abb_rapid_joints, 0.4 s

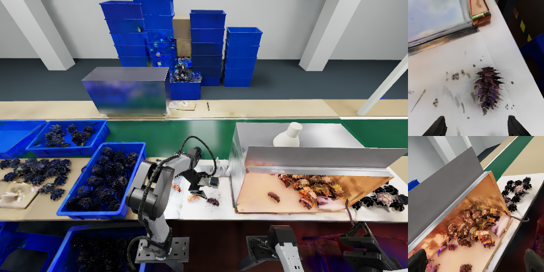R joints -2 8 85 -91 41 36, -55 -340 369, 71 -68 -17, -67 -59 -45, 93. L joints -20 97 56 -50 38 92, 222 42 70, -22 -57 -79, -93 36 -1, 61. Camera -129 73 805, 71 -2 -71, -2 -100 1
T_ROB_R: MoveAbsJ [-1.5,7.9,85.0,-90.6,41.4,35.7], vmax, fine, tool0;
T_ROB_R: g_MoveTo 93.2;
T_ROB_L: MoveAbsJ [-19.5,96.7,56.0,-50.3,37.9,92.2], vmax, fine, tool0;
T_ROB_L: g_MoveTo 61.1;

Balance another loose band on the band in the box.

T_ROB_L: MoveAbsJ [-18.8,97.7,56.3,-53.8,39.8,96.9], vmax, fine, tool0;
